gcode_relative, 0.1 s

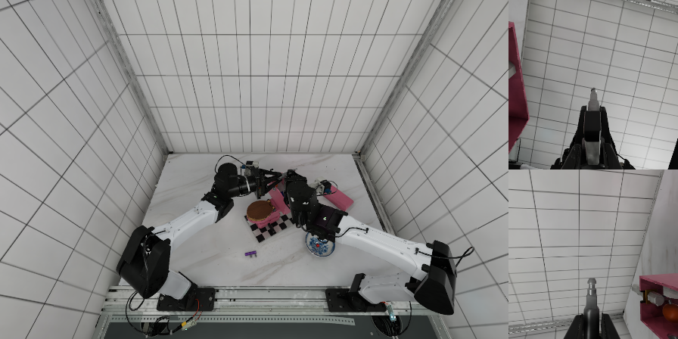R 334 -67 320, 98 5 -19, -18 -5 -98, 17. L 320 -22 320, 31 -95 0, 21 6 98, 17. Camera -119 57 882, 64 1 -76, 0 -100 0

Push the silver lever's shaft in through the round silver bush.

T1 G91 G1 X0.4 Y-1.0 Z2.0 A0.3 B-0.4 C0.0 S39.8
T2 G91 G1 X0.0 Y0.0 Z0.0 A0.0 B0.0 C0.0 S0.0
